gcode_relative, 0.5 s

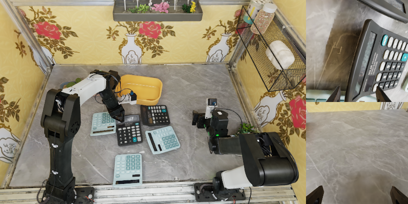R 345 -295 67, 89 2 -46, 0 -100 -5, 93. L 339 115 56, -25 -28 -92, -86 -37 35, 48. Camera -108 -15 829, 57 -4 -82, -4 -100 2

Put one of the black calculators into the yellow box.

T2 G91 G1 X-3.0 Y-4.4 Z-13.0 A0.3 B-0.3 C-0.1 S47.5
